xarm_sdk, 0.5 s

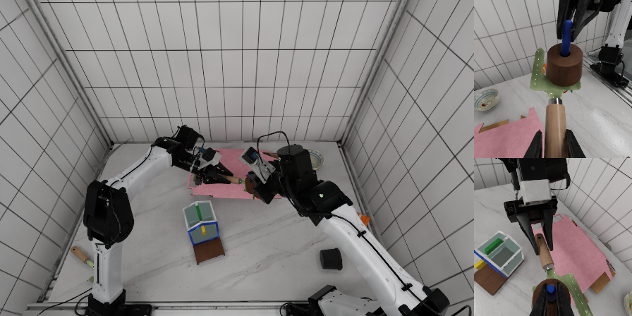R 296 -101 328, 61 59 -53, 77 -60 21, 8. L 349 -26 249, -27 -93 -25, -95 30 -12, 23. Camera -130 -64 898, 66 1 -75, 0 -100 -1
right.set_servo_cartesian([295.6, -100.6, 328.4, 158.1, -55.3, 70.2])
right.set_gripper_position(72)
left.set_servo_cartesian([349.5, -26.0, 248.7, -154.2, -74.2, -132.6])
left.set_gripper_position(208)

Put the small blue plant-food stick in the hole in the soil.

right.set_servo_cartesian([295.7, -102.8, 317.6, 159.1, -54.1, 68.8])
right.set_gripper_position(0)
left.set_servo_cartesian([349.4, -25.8, 248.9, -154.2, -74.2, -132.6])
left.set_gripper_position(0)
